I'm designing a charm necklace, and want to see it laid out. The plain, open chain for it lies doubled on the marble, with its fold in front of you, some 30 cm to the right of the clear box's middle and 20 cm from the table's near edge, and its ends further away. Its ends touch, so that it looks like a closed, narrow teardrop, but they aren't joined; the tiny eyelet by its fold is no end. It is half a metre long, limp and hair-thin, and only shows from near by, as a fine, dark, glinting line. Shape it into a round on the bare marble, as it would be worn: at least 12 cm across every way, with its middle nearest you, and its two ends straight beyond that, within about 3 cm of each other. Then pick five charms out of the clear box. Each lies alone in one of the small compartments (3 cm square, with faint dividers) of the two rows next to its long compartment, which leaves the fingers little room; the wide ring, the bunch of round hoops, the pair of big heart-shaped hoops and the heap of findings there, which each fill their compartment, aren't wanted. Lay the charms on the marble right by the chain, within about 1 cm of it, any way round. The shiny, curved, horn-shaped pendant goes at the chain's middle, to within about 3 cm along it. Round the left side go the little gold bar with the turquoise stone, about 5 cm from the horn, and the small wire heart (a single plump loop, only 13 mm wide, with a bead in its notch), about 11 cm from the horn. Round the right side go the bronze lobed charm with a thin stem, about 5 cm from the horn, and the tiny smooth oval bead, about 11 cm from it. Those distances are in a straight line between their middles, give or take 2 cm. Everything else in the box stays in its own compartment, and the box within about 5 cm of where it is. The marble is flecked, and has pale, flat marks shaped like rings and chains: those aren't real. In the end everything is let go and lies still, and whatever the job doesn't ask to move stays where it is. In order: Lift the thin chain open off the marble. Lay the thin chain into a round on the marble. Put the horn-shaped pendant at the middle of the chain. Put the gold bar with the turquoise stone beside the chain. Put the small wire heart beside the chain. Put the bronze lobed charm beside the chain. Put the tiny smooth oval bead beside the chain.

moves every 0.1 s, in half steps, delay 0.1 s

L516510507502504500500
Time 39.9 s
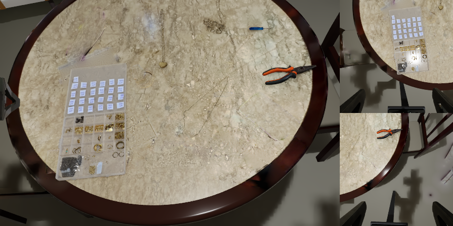C559 R586600314502587549600499498094 L410601321502588547600500495094

L529520516502508498500
L548530527506512498500
L560530538512512497500
L556520540516510497500
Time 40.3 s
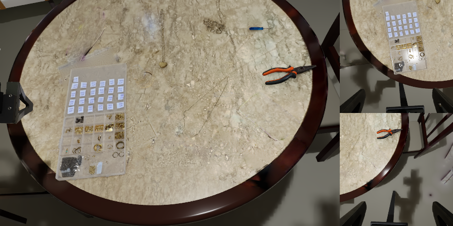C559 R586600314502587549600499498094 L416607322506590543599498489094

L555514544520508497500
L557512548522508497500
L563518548522510495500
L542506539520506497500
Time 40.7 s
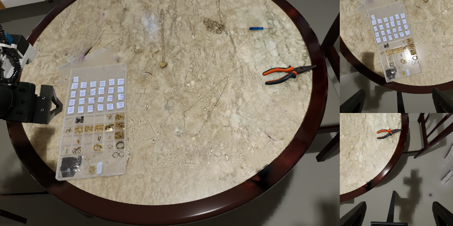C559 R586600314502587549600499498094 L428616327513589544598496479094

L541504543520506495460
L549508547522508495460
L565522550520512495460
L549514541516508497460
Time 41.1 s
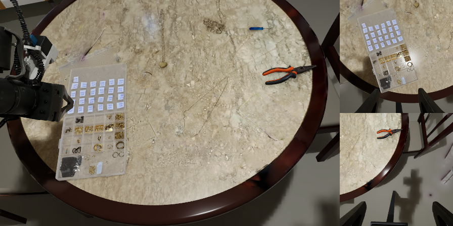C559 R586600314502587549600499498094 L434619331516587547596496474050

L549514547516508495466
L553520551516508495486
L567532554514512495500
L551522545512508495500
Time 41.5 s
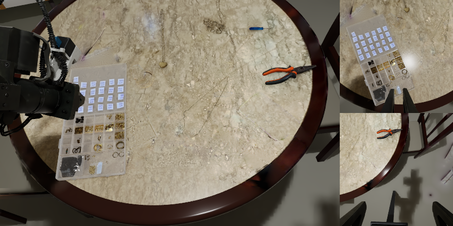C559 R586600314502587549600499498094 L443624335521585549594496467012

L551520547514508495500
L557518550516510493500
L571530553516514493500
L555522544514510495500
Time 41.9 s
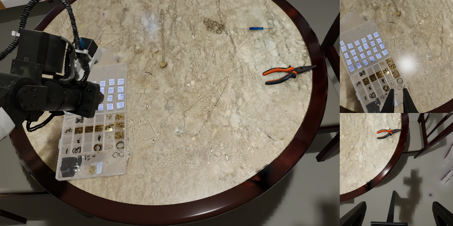C559 R586600314502587549600499498094 L452631341526583550591496460012

L555520544514510493500
L561516548516510493500
L573528553516514493500
L557524542512510493500
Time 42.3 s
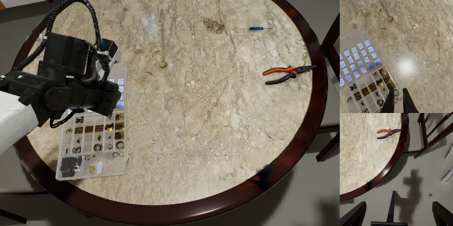C559 R586600314502587549600499498094 L459635345529581551589496455012

L557522542512512493500
L563518544515514491500
L581526549517518491500
L566516538515516491500
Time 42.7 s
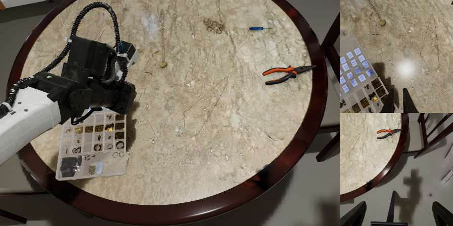C559 R586600314502587549600499498094 L468644351533580551586496450012

L567510542517518491500
L573506547519518489500
L587516554519522489500
L575504545517518489500
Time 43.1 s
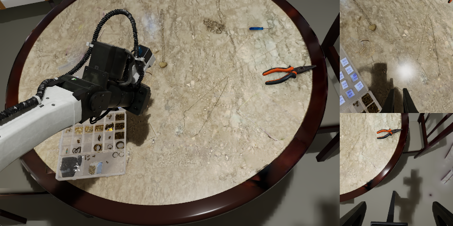C559 R586600314502587549600499498094 L474650354536579550584496445012

L577492549519520487500
L581486555521520485500
L594496562523524485500
L577496545519520489500
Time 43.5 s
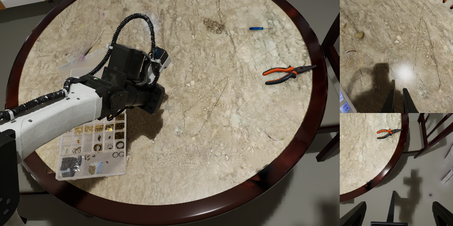C559 R586600314502587549600499498094 L484656360542576549579496439012

L578500541517520489500
L581496547519520487500
L595502558521524485500
L575498543517520487500
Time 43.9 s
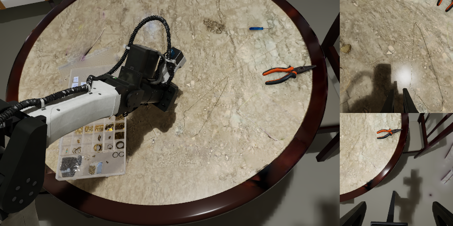C559 R586600314502587549600499498094 L493662365547574549574497433012

L578502539517520489500
L581500543517522489500
L597504552519524487500
L578502537517520489500
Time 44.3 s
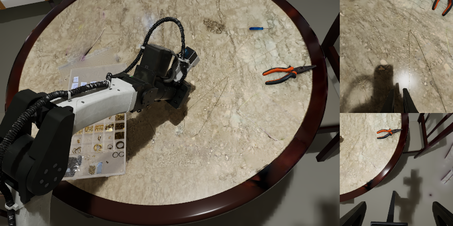C559 R586600314502587549600499498094 L502667370552571547569498428012

L570504530513516491500
L564498530511510491500
L568494536511508491500
L560498528508508493500
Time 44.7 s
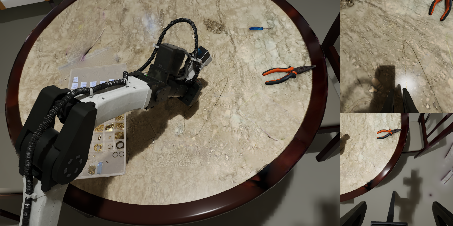C559 R586600314502587549600499498094 L510670374555569547566499425012

L551502521506506494500
L541502519504504494500
L535504516504502496500
L531504514
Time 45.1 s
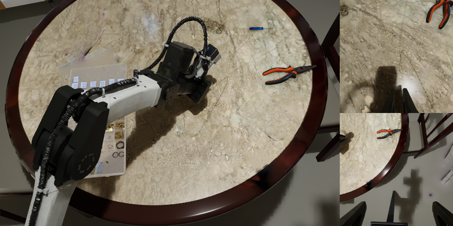C559 R586600314502587549600499498094 L515671377556568547564500424012

L531504512
L529504512
L527506514
L521506511
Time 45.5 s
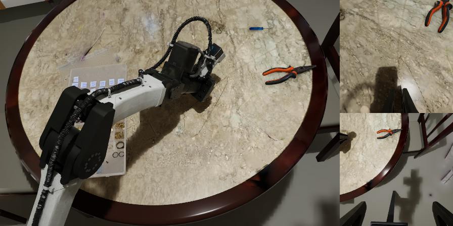C559 R586600314502587549600499498094 L518672378558567547564500423012

L516506507
L512504505
L512502505
L512502505
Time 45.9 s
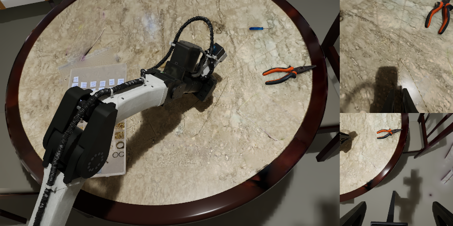C559 R586600314502587549600499498094 L519672379558567547564500423012

L512502503
L508504501
L504504500
hold
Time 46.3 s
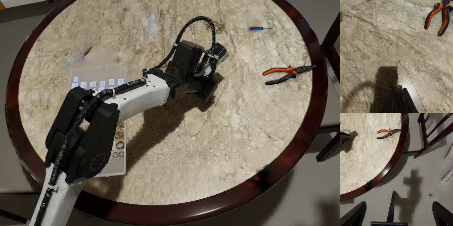C559 R586600314502587549600499498094 L520673379558567547564500423012

hold
hold
hold
L509504511
L519510519
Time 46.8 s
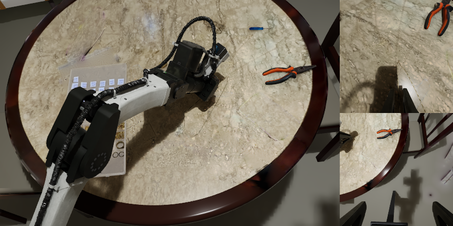C559 R586600314502587549600499498094 L521673379558566547564500423012

L519510517
L513520509
L512522503
L512520505
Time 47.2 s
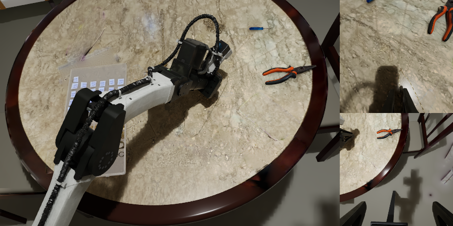C559 R586600314502587549600499498094 L523674383558566548564500423012

L512518505
L508512503
L506514500
L506514500
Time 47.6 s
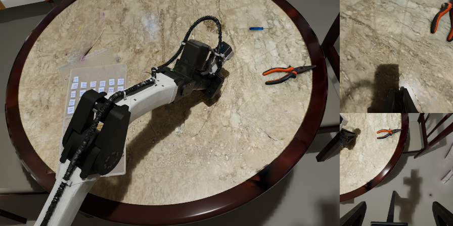C559 R586600314502587549600499498094 L525677384558566548564499423012

L506516500
L504512500
L502508498
L502508496
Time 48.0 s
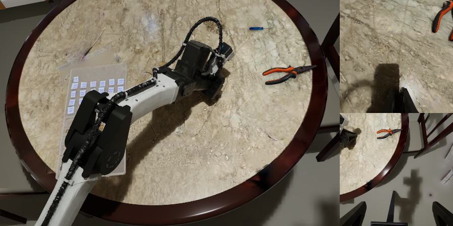C559 R586600314502587549600499498094 L525678384558566548564499423012

L502508496
L502508496
L502508496
L502508496
L502508496
L502508498
L500508498
L500508498
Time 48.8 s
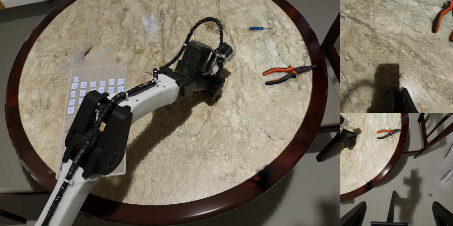C559 R586600314502587549600499498094 L525678384557566548564500423012

L500508498
L500508498
L498508498
L498508498
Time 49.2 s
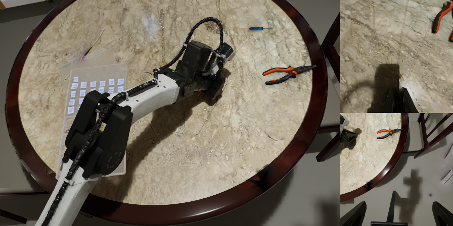C559 R586600314502587549600499498094 L525678384558566548564500423012

L498506498
L496506498498502500495
L496502498498502500495
L500472496498502500495
L504444494496502502495
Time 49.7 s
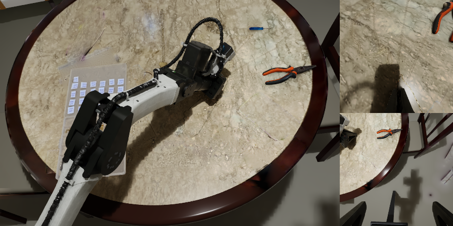C559 R586600314502587549600499498094 L525678384558566549564500423004

L505428488
L507414482
L495418478502504498500
L484416473504506494500
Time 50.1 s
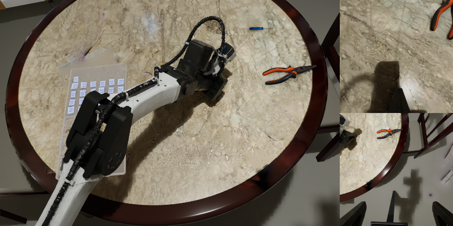C559 R586600314502587549600499498094 L525678383556569546564499423000

R493512512502502500500 L460422469504508494509
R487524523504504500500 L443422476508512493500
R477542543506508498500 L434428492511514491500
R472544558512510497500 L423434507513514491500
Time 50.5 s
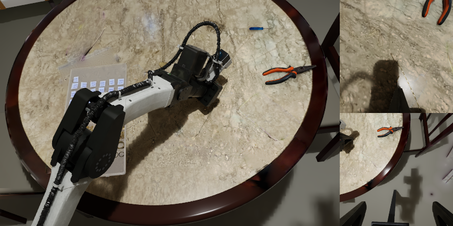C559 R585604315501588547600500498094 L520678375556572542562497421000

R480530557516512495500 L431436518513510491500
R484524561520516495495 L435438520515510491500
R484526567522518495495 L437442518514510493500
R477536573520518495495 L433446516512512495500
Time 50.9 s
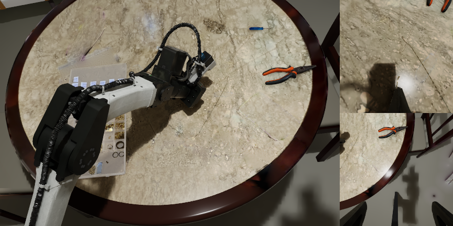C559 R579614323503588548600499496090 L509678375560570539558496419000

R477540577520518497495 L427448517512512495500
R479542583520518497495 L423452517510512497500
R479548583520520497495 L423456515510510497500
R477548583518518497495 L425458515508512499500
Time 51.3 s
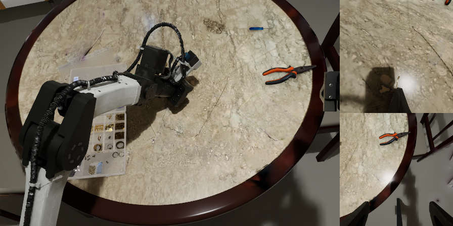C559 R574621330506585552600499491084 L501678377562568538555496417000

R475546583520518497495 L425462513508512499500
R477544585520518497495 L423464513506512498500
R475548583520520497495 L431464516504512498500
R475548583520518497495 L441464520504512500500
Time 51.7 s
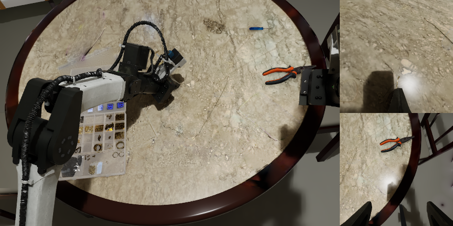C559 R569631340509583555599498486077 L490678381564566538553497415000

R473548580520518497495 L450464525502512500500
R473548580520518497495 L474462534502512500500
R473548580520518497495 L495464540504512498500
R473548578520518497495 L510470535502512496500
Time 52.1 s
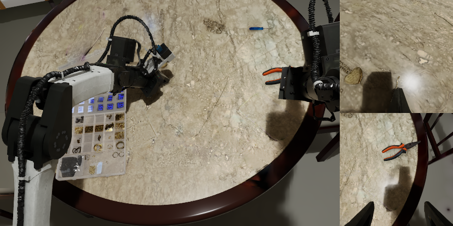C559 R563642351513580558598498481069 L484676387564567537551499414000

R473548576518518497495 L527472518500512496500
R471546578520518497495 L538470506500512496500
R471542580520518497495 L546466501500512496500
R468532586524518498495 L551464493502514496500
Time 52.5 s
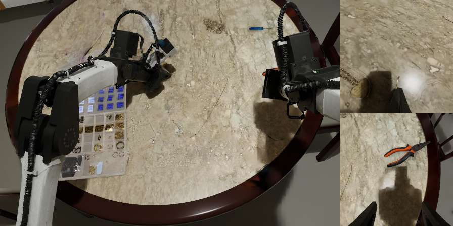C559 R558655359518579558597496476062 L487677390565567535549498413000

R466522592526518498495 L553466487502512496500
R466518592526518500495 L545470483500510496500
R477504571522514499495 L529470490500508496500
R480504563520512499495 L518470495502506496500
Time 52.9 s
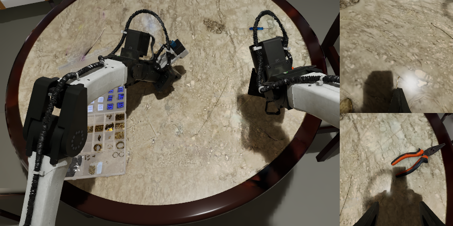C559 R553662368521576561596497471056 L494677388567567532545498411000

R482504557518510499495 L514470497
R478508561516510499495 L514468497502504496500
R479510553512508499495 L516468497502504496500
R483506545512508499495 L514470497
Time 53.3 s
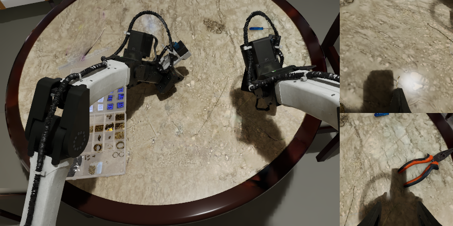C559 R551666374523574563595498469049 L495678387567568531544498410000

R485502539512506499495 L510472499
R488500535510506499495 L506476500
R488500535510506499495 L504478502
R488500533510506499495 L504480502
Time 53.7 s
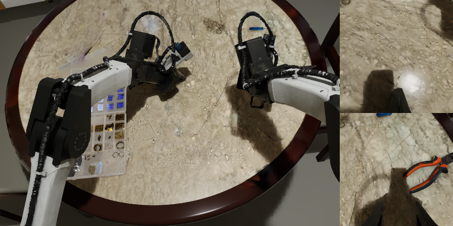C559 R549668378523573564595498468042 L496678386567568530543498410000

R488502531508506499495 L504482500
R488502529508504499495 L504484500
R490500525508504499495 L504484500
R495496520508504497495 L504484500
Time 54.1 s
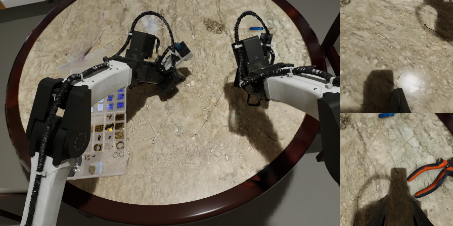C559 R548669380523573564595499468034 L496678386567568530543498410000

R495494520508504497495 L504484502
R495494520508504499495 L504484500
R495494520508504499495 L504484500
R495492520508504499495 L504484500
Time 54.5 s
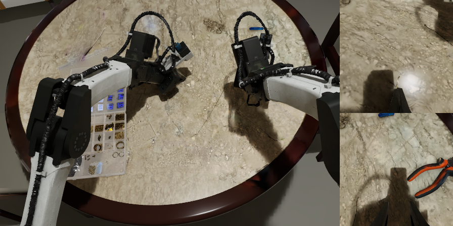C559 R548669381523573564595499467027 L496678386567567531543498410000

R495494516506504498495 L502486500
R497494508504504498495 L502486500
R500496504502502498495 L502486500
R502500500502502500495 L502486500
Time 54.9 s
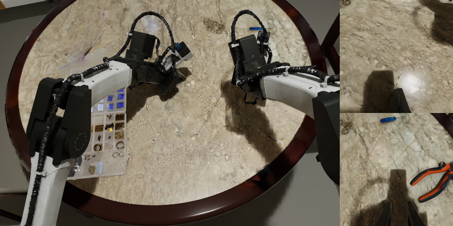C559 R547668383525571566594499466020 L497678386568567531543498410000

R502502500500500500495 L502488500
R502502500500500500495 L502488500
L500488502
L500488502
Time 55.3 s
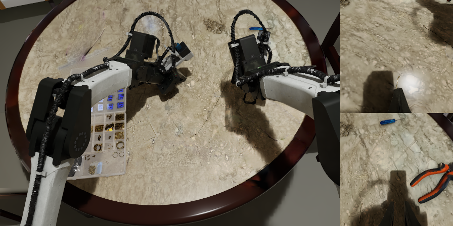C559 R547668383525570567594499466014 L497678386568567530543497410000

R500504498 L500488502
L500488502
L500488502
L500490502
L500488502
L500490502
L500490502
L500490502
L500494502
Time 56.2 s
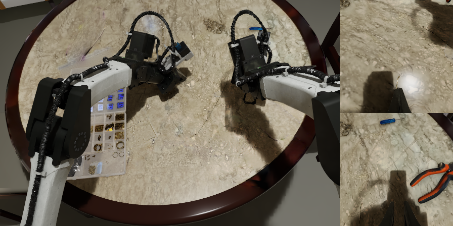C559 R547668383525570566594499466014 L497677386568566530542498410000

hold
hold
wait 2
L500502500500500500515
L500500500500500500515
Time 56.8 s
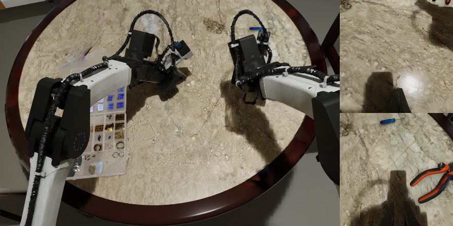C559 R547668383525570566594499466014 L497676386568566531542498409003

L500494500500500500509
L500490500
L494460496498496502500
L487432491496492504500
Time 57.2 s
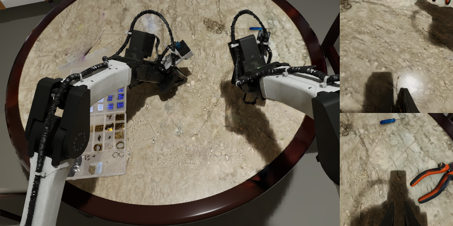C559 R547668383525570566594499466014 L497676386568566531543498410014

L485424489494490504500
L467432476485480509500
L448456463475468516500
L429486447465460522500
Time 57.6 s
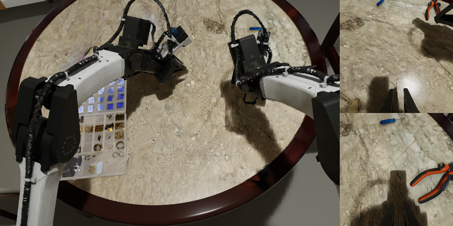C559 R547668383525570566594499466014 L496661385568565534546498411014

L419502443460454526500
L414516440458452525495
L408522440458450525495
L406528438460450526495
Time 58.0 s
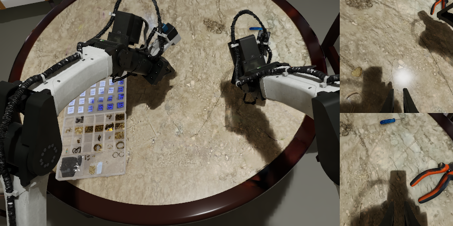C559 R547668383525570566594499466014 L486656376555576534564488424010

L406528436460452526495
L402528438462450528495
L398528439462450528500
L394530437462450528500
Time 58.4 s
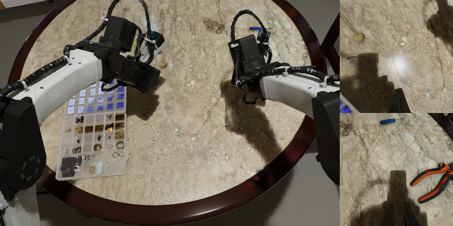C559 R547668383525570566594499466014 L476657366541586531579484441000

L392530435462450528500
L392530431460450528500
L392528429460450528500
L394528427460450530500
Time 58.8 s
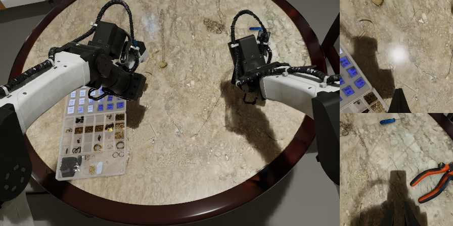C559 R547668383525570566594499466014 L464658358528593525591483462000

L393530423460450530500
L395530421458450529500
L393532419458452529500
R484502499 L395530417458452529500
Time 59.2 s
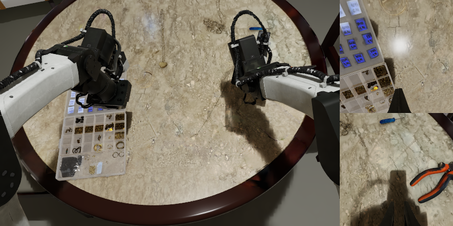C559 R547668383525570566594499466014 L453660351516597516598486485000

R468502500 L395530415458454529500
R440508500500498500500 L405534422464464526500
R424506503 L416536429473476522500
R439494508 L437530444479486519500
